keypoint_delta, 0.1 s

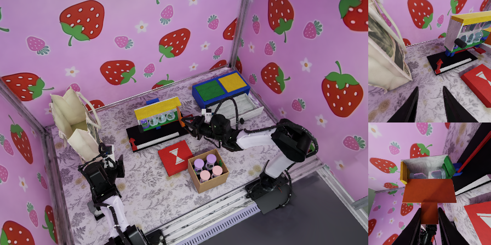R -3 905 606, -87 16 47, 10 98 -16, 29. L -293 934 447, 0 42 91, 100 0 0, 45. Camera 1096, 0 83 56, 100 1 0

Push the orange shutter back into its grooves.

R500518504501488495495467506 L500500500505500500496500500
